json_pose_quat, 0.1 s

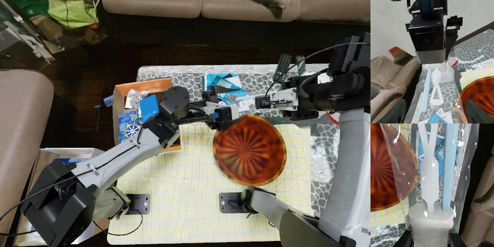R 284 -274 297, 44 8 -89, 89 10 45, 39. L 270 -149 292, 18 -98 -2, -84 -15 -52, 78. Camera 54 1 736, 34 -1 -94, -1 -100 1
{"right": {"position": [0.284, -0.274, 0.297], "rotation": [0.140, 0.645, 0.729, 0.182], "gripper": 0.039}, "left": {"position": [0.270, -0.149, 0.292], "rotation": [0.285, 0.403, -0.588, 0.641], "gripper": 0.078}}

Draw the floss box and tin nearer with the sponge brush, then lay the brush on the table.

{"right": {"position": [0.280, -0.264, 0.304], "rotation": [0.149, 0.626, 0.742, 0.190], "gripper": 0.000}}
